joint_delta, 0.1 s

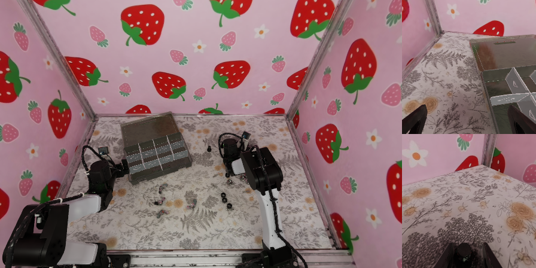R joints 16 134 67 38 52 21, 526 -298 21, 73 -61 -30, -63 -77 4, 36. L joints -1 83 24 35 -13 -4, 383 332 105, 90 20 -39, 21 -98 -2, 95. Camera -106 -53 892, 63 -1 -78, -1 -100 0

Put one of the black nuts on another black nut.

R499458501482492503501
